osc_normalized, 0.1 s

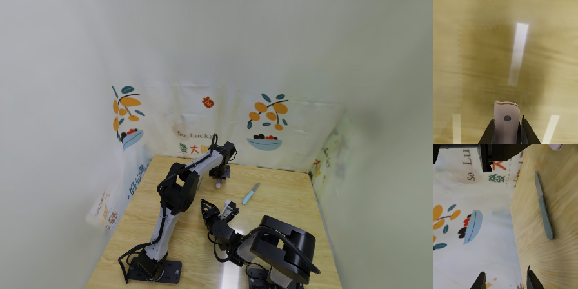R 236 67 109, 81 55 -19, -14 -12 -98, 36. L 413 10 39, 13 -1 -99, 1 -100 2, 23. Camera -67 3 838, 67 4 -74, 8 -100 2

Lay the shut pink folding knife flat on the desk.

[0.004, 0.003, -0.002, 0.000, 0.000, 0.000, 0.22, -0.001, -0.001, -0.009, 0.000, 0.000, 0.000, 0.73]
